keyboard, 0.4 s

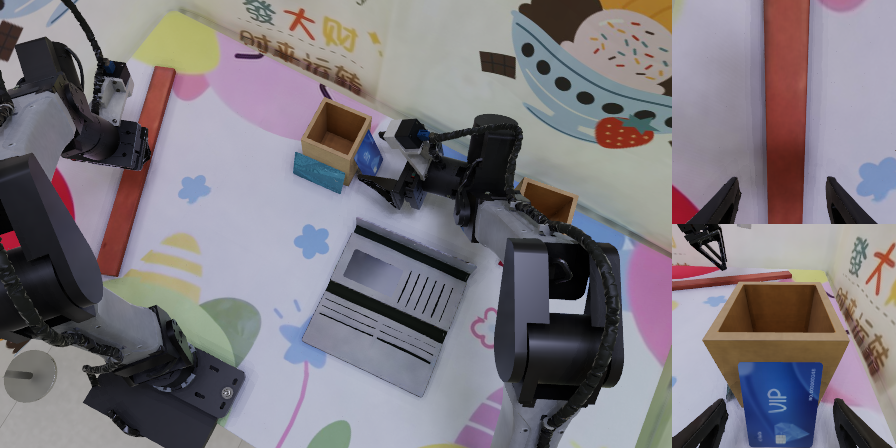R 62 757 357, -86 29 41, 43 -1 90, 76. L -325 757 368, 3 96 27, 99 1 -15, 61. Camera 811, 0 95 31, 100 0 0

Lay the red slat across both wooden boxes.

R> d8 r28 s7 k1 e2 l1 L> f21 s1
